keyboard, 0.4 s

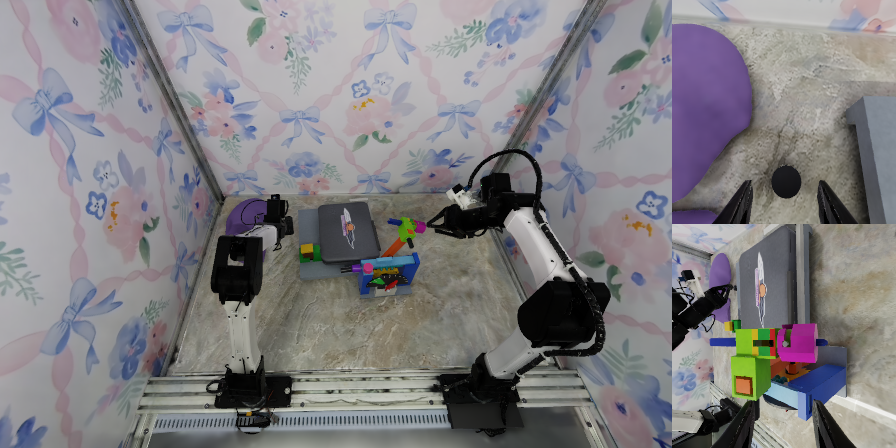R 291 649 503, -65 69 32, 74 67 6, 43. L -214 846 667, -9 71 69, 99 0 12, 45. Camera 900, 0 78 62, 100 0 0

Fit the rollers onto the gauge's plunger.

L> a1 f8 w5
